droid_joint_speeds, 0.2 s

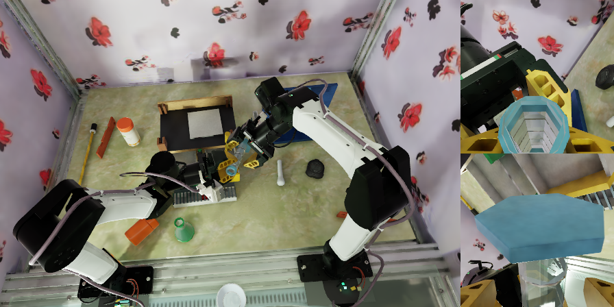R joints 25 97 85 -64 -41 57, 273 -56 191, -11 67 -73, -49 -68 -55, 55. L joints -42 91 32 62 39 65, 240 -41 200, 18 -98 2, -40 -9 -91, 24. Camera -117 -19 841, 52 -2 -85, -7 -100 -2

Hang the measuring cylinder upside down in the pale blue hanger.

[0.00, -0.01, -0.02, 0.02, 0.00, 0.02, 0.40, 0.00, 0.00, 0.00, 0.00, 0.00, 0.00, 1.00]
